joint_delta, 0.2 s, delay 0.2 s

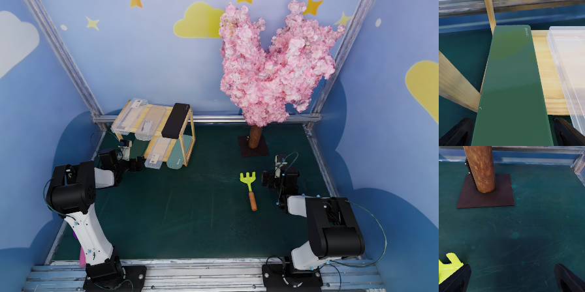R joints 1 87 26 29 3 -1, 380 -307 75, 84 -5 -54, -2 -100 5, 92. L joints 11 117 53 31 16 11, 497 355 44, 85 -12 -52, -14 -99 -1, 89. Camera -127 -46 885, 63 -1 -77, -1 -100 1

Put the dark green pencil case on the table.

L500499497499501498496
